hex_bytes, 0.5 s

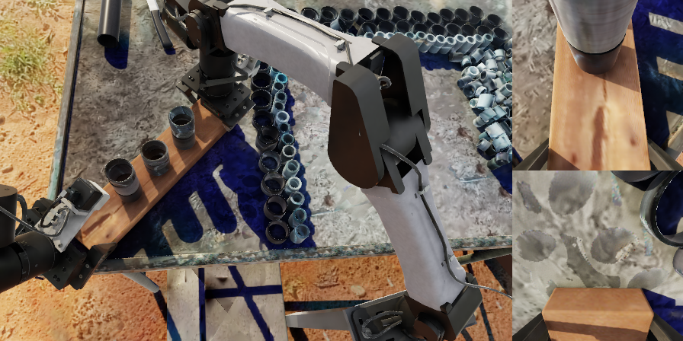R -2 589 365, -1 100 1, 79 2 -61, 76. L -183 587 132, 40 78 48, 77 0 -63, 76. Camera 605, 12 91 39, 99 -13 0

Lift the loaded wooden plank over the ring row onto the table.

8017FB72E8008008005018767F87648058017F4508
